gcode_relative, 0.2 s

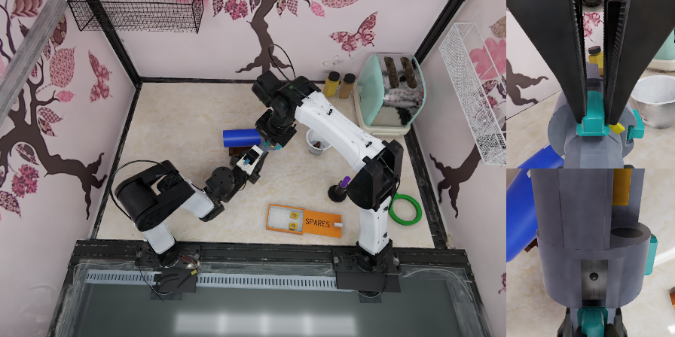R 317 -2 197, 13 22 -97, -58 -78 -25, 11. L 302 23 153, 80 -60 -1, -58 -78 -25, 34. Camera -130 20 875, 46 3 -89, 3 -100 -2

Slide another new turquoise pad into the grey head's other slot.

T1 G91 G1 X2.3 Y-1.6 Z-0.3 A0.0 B0.0 C0.0 S6.3
T2 G91 G1 X0.0 Y0.0 Z0.0 A0.0 B0.0 C0.0 S0.0
